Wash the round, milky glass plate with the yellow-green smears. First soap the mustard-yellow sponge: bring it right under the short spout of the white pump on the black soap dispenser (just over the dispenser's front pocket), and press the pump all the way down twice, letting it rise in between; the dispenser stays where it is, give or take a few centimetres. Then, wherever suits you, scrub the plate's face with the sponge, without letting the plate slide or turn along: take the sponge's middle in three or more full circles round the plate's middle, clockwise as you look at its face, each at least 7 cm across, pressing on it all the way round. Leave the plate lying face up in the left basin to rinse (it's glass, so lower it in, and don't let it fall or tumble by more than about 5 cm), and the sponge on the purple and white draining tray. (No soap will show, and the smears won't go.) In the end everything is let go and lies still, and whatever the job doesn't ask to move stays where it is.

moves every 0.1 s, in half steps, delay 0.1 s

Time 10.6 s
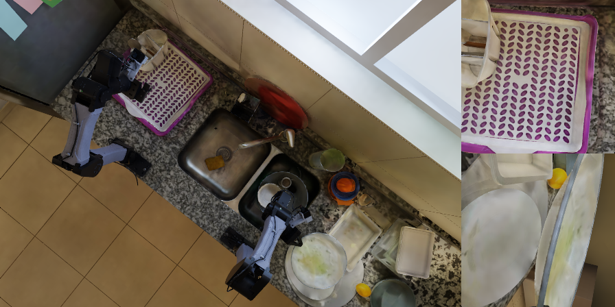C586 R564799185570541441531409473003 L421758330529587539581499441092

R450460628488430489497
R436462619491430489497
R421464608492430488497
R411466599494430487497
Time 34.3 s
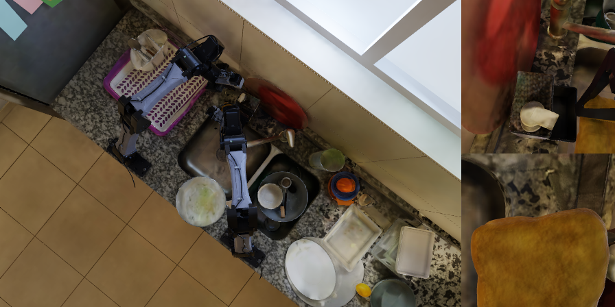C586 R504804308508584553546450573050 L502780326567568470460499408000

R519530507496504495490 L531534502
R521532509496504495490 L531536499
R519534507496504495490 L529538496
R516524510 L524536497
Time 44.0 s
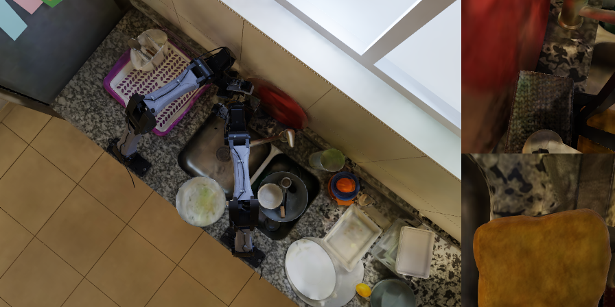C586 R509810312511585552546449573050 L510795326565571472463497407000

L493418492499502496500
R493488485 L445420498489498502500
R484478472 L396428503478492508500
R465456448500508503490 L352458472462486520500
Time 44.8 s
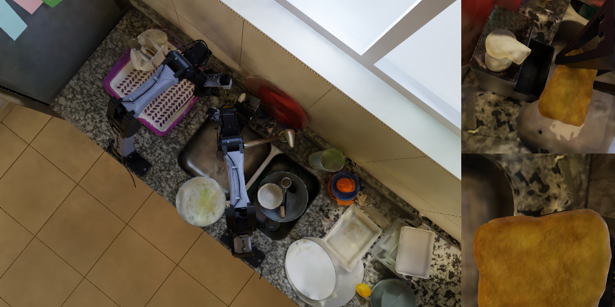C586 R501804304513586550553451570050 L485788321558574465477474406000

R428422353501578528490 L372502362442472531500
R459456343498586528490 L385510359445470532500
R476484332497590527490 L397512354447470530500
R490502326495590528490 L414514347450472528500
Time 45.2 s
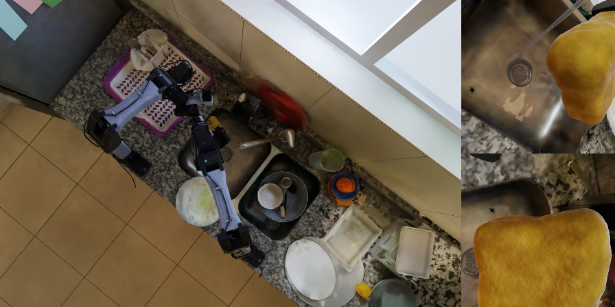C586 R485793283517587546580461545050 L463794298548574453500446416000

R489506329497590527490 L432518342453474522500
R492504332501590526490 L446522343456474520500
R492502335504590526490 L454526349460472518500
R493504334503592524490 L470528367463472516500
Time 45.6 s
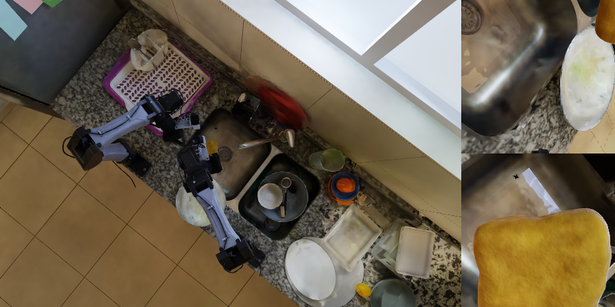C586 R479795263520590538595473516050 L451802274541571443516432428000

R496506334503592524490 L480532382465472515500
R497508335500592524490 L499538408469474511500
R500510333500592524490 L512542426474476507500
R504510343498586523490 L526536448480480499500
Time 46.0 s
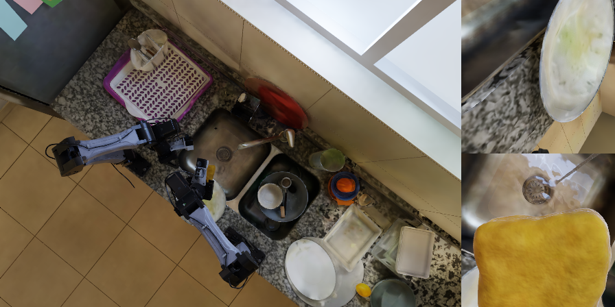C586 R473797241520593531597487478050 L444812254537568436532427440000

R506510354497578521490 L534530463485482495500
R512510376495568515490 L537512479491486489500
R517508395494558511490 L534504487494490490500
R524508415492544507490 L526498496496492490500
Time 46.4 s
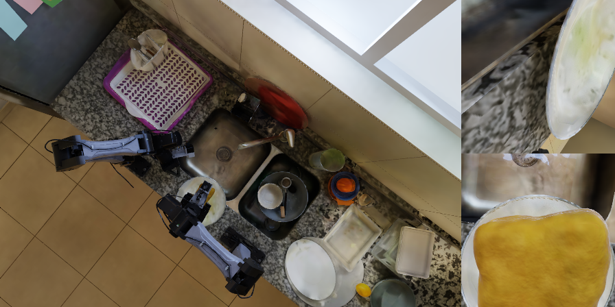C586 R468798223517595526583500445050 L446819247539564434538423448000

R529504430493534501490 L518496500498494491500
R534502447493522498490 L511494501499496493500
R534500457492512494490 L508492501500498494500
R537500463492506491490 L506494500
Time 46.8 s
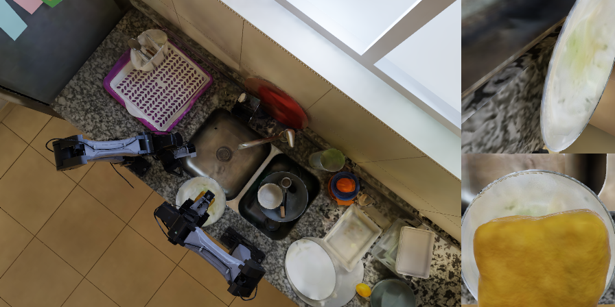C586 R467799218516596524576504435050 L447820247542563434538422450000

R535500464492504491490 L503494500
R535500464492502491490 L503494500
R535500464492502491490 L503494500
R535500464491500489490 L503494500
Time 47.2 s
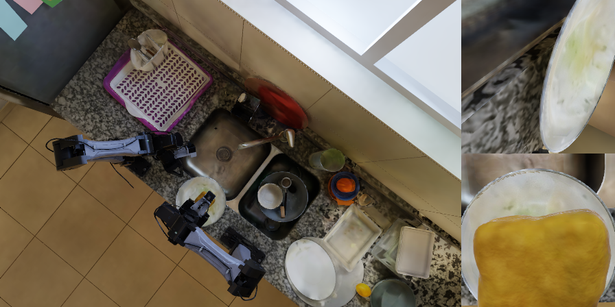C586 R467799218516596524575504434050 L447820247542563434538422450000

R536500466491500489490 L503494500
R536500466491500489490 L503496500
R536500466491500489490 L503494500
R536500466491500489490 L503496500
R536498466491500489490 L501496502
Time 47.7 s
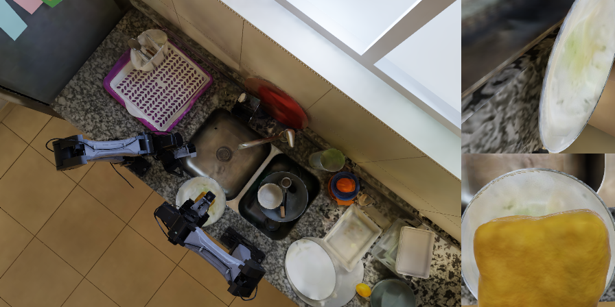C586 R467799218516596524574504433050 L448820247542563434538422450000

R536498466491500489490 L501496502
R532498470494500490490 L501496502
R529500472495500491490 L501496502
R527500474495500491490 L501496502
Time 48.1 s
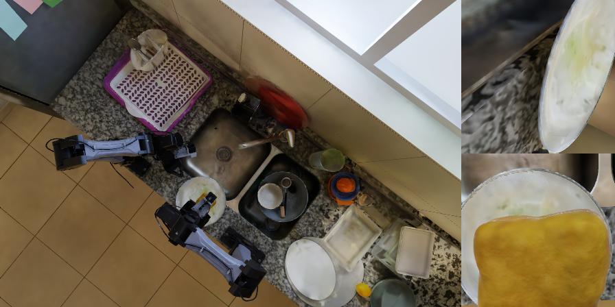C586 R468799217517596523574503433050 L448820247542563434538422450000

R529500475495500491490 L501496502
R527498476495500491490 L501496502
R527498476495498491490
R527498476495498491490
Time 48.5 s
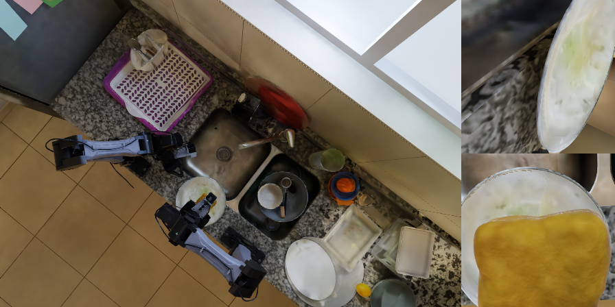C586 R468799217517596523574503433050 L448819247543562434537422450000

R527498476495498491490
R527498476495498491490
R526500478495498491490
R523498480495500494490
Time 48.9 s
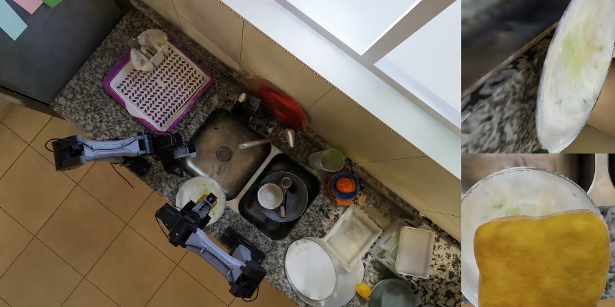C586 R469799216517596522575502433050 L448819247543562434537422450000

R516500488496500495490
R511500491
R509502492
R509502492
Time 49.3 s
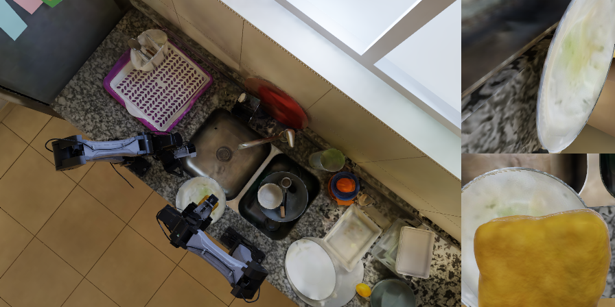C586 R471798215518596521575500434050 L448819247543562435537422450000

R509502492
R509502492 L503504495499500498525
R508500493 L506506492499500498525
R508500493 L514512483499500498518
R506500495 L520516474496500498500
R506500495 L525524471492498499500
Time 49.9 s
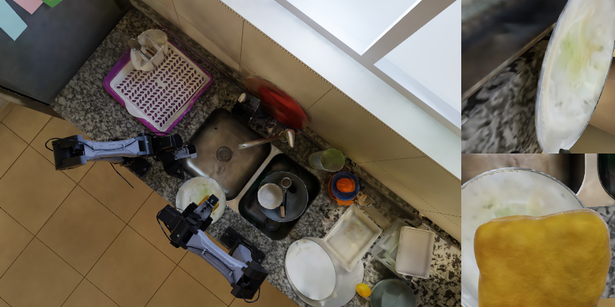C586 R471798214519596521575500434050 L448820245544561434534421449025

R505500496 L526528472489496499500
R506500495 L530520477489494496500
R506500495 L531512478489494494500
R506500495 L530504482492496494500
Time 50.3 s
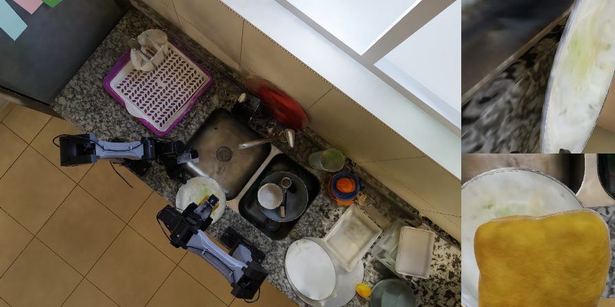C586 R471798214519596521575500434050 L450825241543559432533419451025

R505500496 L525502486493496495500
R505502496 L518500493493496498500
R505502496 L512502495496496501500
R503502497 L505504496
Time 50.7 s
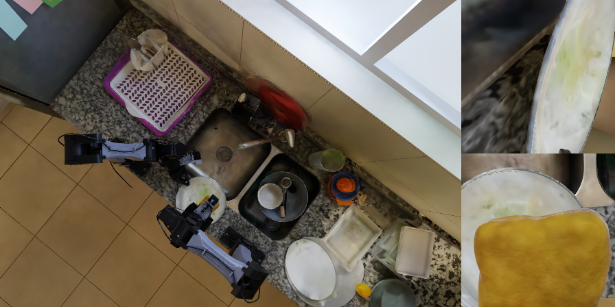C586 R471798214519596521575500434050 L453825239546556431530417454025

R503500497 L503506497
L502506496497498505500
L500508497497498505500
L500508497497498505500
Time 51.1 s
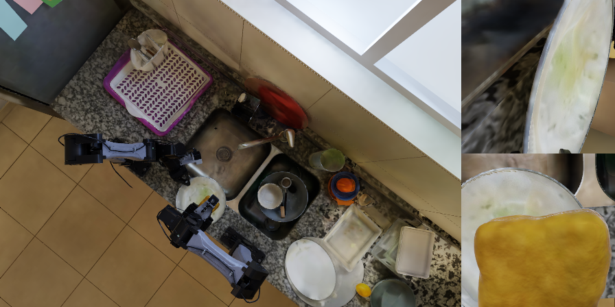C586 R471799214519596521575499434050 L454824239547555431530416454025

L500508497498498507500
L500508497498498507500
L500508497498498507500
L500508497498498507500
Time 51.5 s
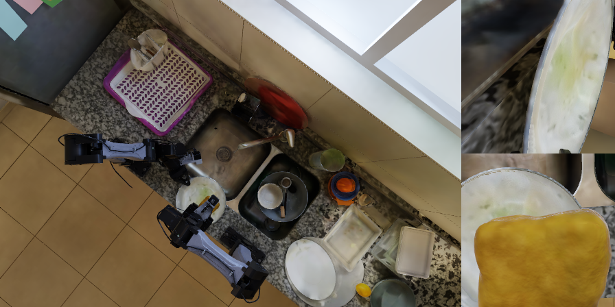C586 R472799214520596520575499434050 L454824239547555431530416454025

L500508497498500507500
L500508497498500507500
L500506497
L502502496
hold
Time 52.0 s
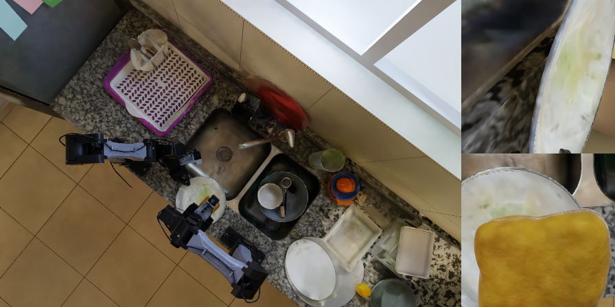C586 R472798214520596520575499434050 L453825239546555431531417454025

hold
hold
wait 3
L506496500
L506496500
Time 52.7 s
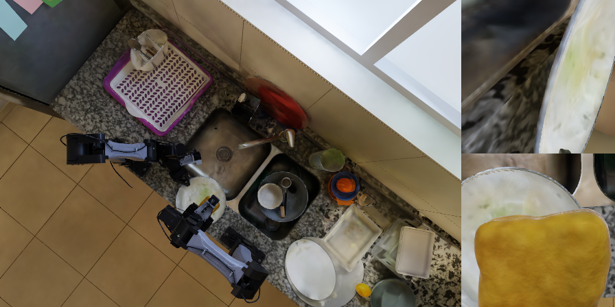C586 R472798214520596520575499434050 L453826239545556431533417455025

L506496500
L506496500495500494475
L506496500489500491475
L504496502484500488491
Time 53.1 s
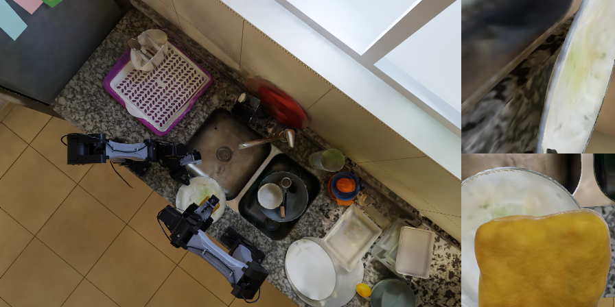C586 R472798214520596520575499434050 L453826239546555430532416456007

L495506504484498490500
L491508505488498492500
L493504504491498492500
L492508507496498495497
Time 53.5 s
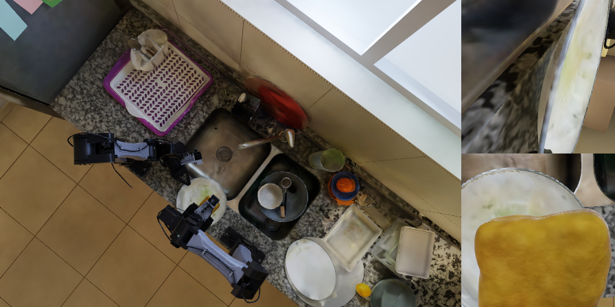C586 R472798214520596520575499434050 L454826238548547426528412462004

L489516509500496503498
L480532517505492512498
L474548522510488521498
L467566529515484529498
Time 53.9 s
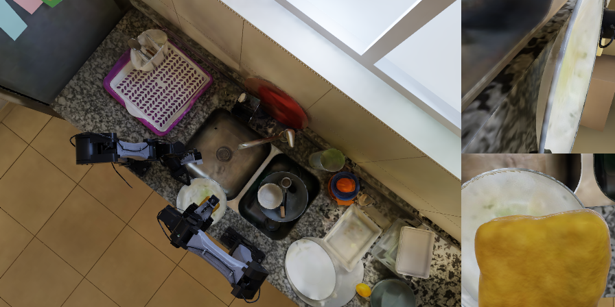C586 R472798214520596520575499434050 L454825238549545425526411463003

L458582534519480537498
L458582534519480537498
L459578535519480534498
L459578535519480534498
L459578535519480534498
L461578534519480534498
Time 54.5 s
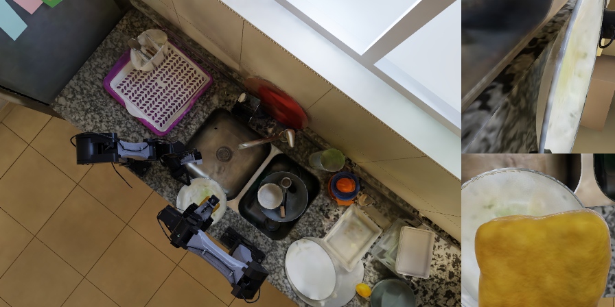C586 R472798214520596520575499434050 L454826238549545425527411464003

L461578534519480534498
L461578534519480534498
L461578534519480534498
R500516494496500490490 L461578534519482534498
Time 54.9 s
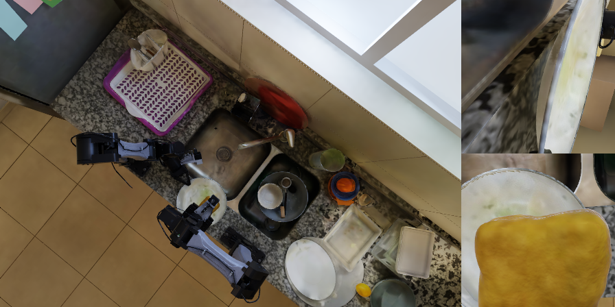C586 R472798214520596520575499434050 L454826238549545425527411464003

R499536487493498482490 L461578534519482534498
R502566477487496466490 L461576534520482535498
R504592470482494455490 L461576534522482534498
R505602469480494449490 L461576534522482534498
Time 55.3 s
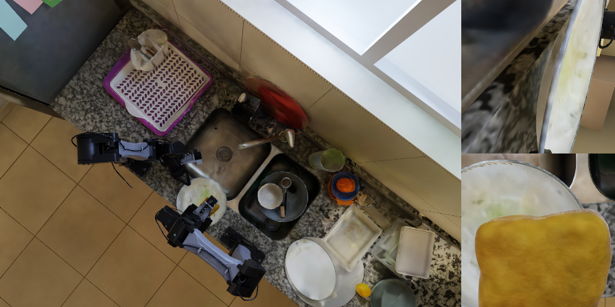C586 R471804211527595516575490435050 L454826238549544425527410464003

R505600472484496451490 L461576534520482535498
R503596476486494451490 L461576534522482534498
R502596477488494452490 L461576534522482534498
R478580469491496474490 L461576534522482534498
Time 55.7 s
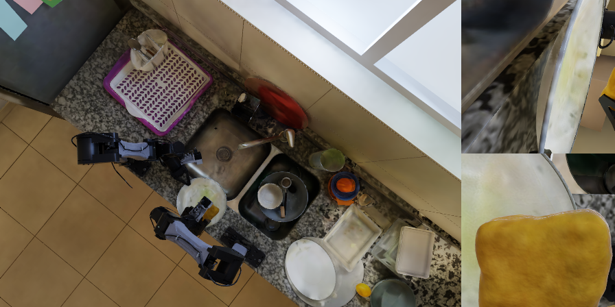C586 R472821205553585505570459441050 L454826238549544425527410464003

R457560460495498497490 L461576534522482534498
R428536469499500517490 L461576534522482534498
R411526480500504524490 L461576534522482534498
R420528487497506521490 L461576534522482534498
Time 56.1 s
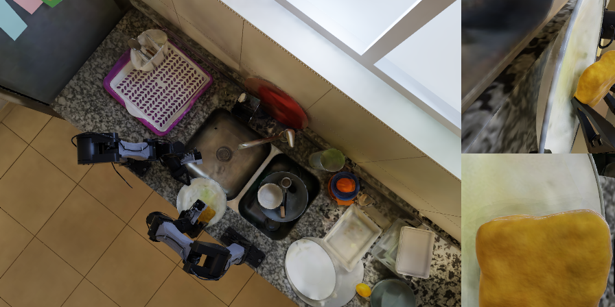C586 R468825202555583507571458443050 L454826238549544425527410464003

R415530502500506521490 L461576534522482534498
R409530518503506524490 L461576534522480534498
R415530518503504524490 L461576534520480535498
R415532537507504523490 L461576534520480535498
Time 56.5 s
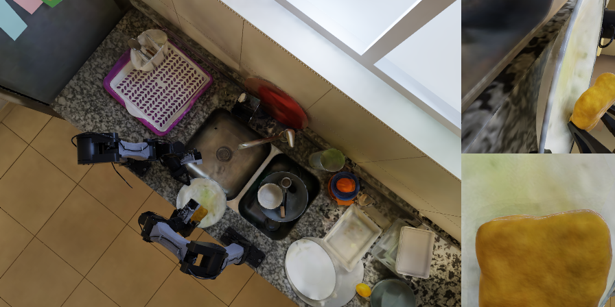C586 R460825204550586508572464441050 L454826238549544425526410464003

R417532556513504524490 L462576536522480534498
R422536557514504522490 L462576536520480535498
R434540573518502521490 L462576536520480535498
R445542593526500517490 L462576536520478535498
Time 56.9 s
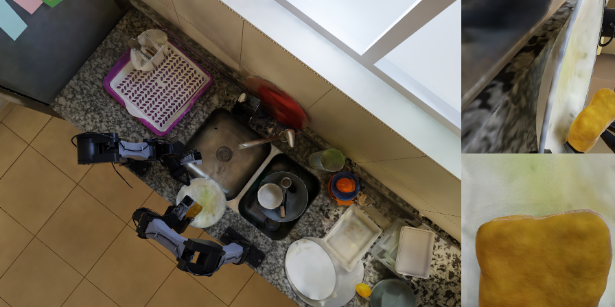C586 R454824208547588510573468439050 L454826238549544425526410464003

R448542593524500516490 L462576536520478535498
R470546597528498510490 L462576536520478535498
R492546597529496506490 L462576536520478535498
R494550587528494505490 L462576536520480535498
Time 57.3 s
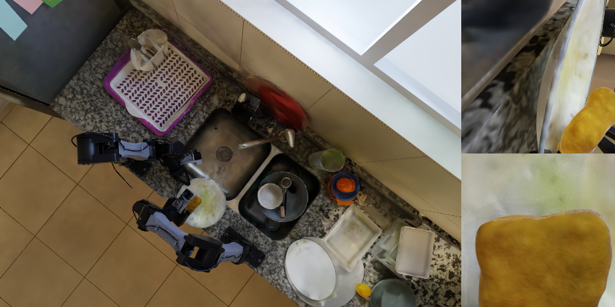C586 R454825217546588515571474435049 L454826238549544425526410464003

R517550581526494496490 L464574534520480535498
R531548579526494491490 L464574534519480534498
R525548568522494492490 L464572534520480533498
R536542551518496490490 L464572534520480533498
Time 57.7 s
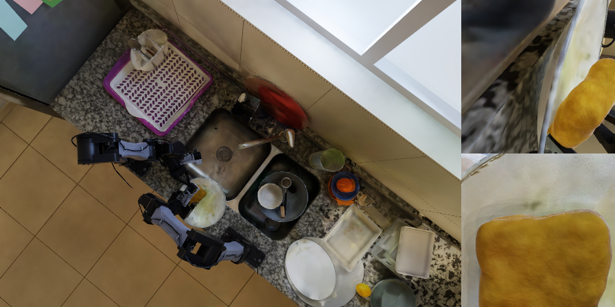C586 R460827224550584522571475434049 L454826238549545425527411464004

R551542535515496484490 L464572534520480533498
R566538512510498481490 L464572534520482533498
R582534500505500475490 L462572533520482533498
R594532480496500471490 L462572533520482533498
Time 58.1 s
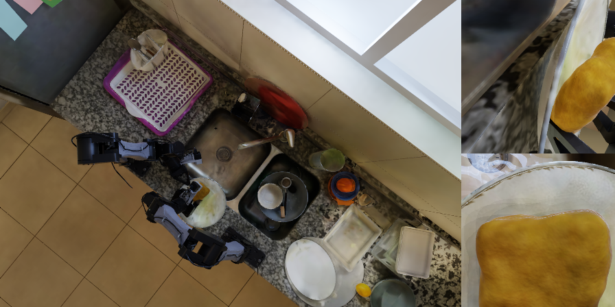C586 R464827227552581527571476434049 L454826238549545425527411464004

R587532459484504469490 L462572533519482534498
R581534438472504474490 L461572531519482534498
R583532415462506477490 L461572531520482533498
R579534386453506480490 L461572531520484533498
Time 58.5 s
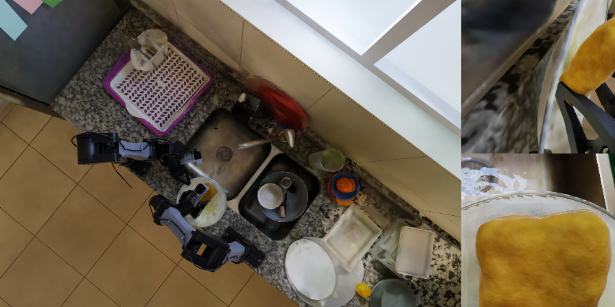C586 R472827225558575531570473434049 L454826239549545426528411464004

R559534369449508486490 L461572531520484533498
R541534380450508491490 L461574531520484533498
R513532372448508495490 L461574531520484533498
R493534352443510502490 L461574531520484533498
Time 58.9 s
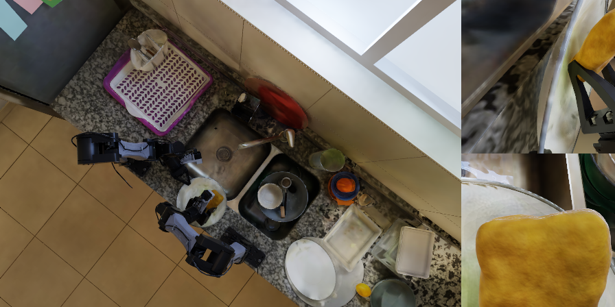C586 R478827219560574529570468436049 L454826239549545426528411464004

R488532349442510503490 L461574531520484533498
R461530372448514511490 L461574531520484533498
R439528399455518518490 L461574531520484533498
R428528414460518521490 L461574531520484533498
